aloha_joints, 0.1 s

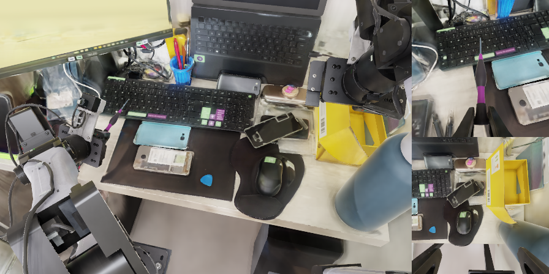R joints 16 77 99 -85 8 13, 269 -154 310, 47 0 -89, 2 -100 1, 92. L joints 48 58 25 -20 41 45, 238 319 99, 79 -9 -61, -16 -98 -7, 17. Camera -119 -4 715, 54 12 -83, 21 -98 0
[0.841, 1.011, 0.443, -0.344, 0.714, 0.791, 0.19, 0.274, 1.335, 1.735, -1.490, 0.133, 0.225, 1.00]

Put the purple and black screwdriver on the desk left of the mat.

[1.146, 1.109, 0.299, -0.204, 0.847, 0.940, 0.00, 0.274, 1.335, 1.735, -1.490, 0.133, 0.225, 1.00]
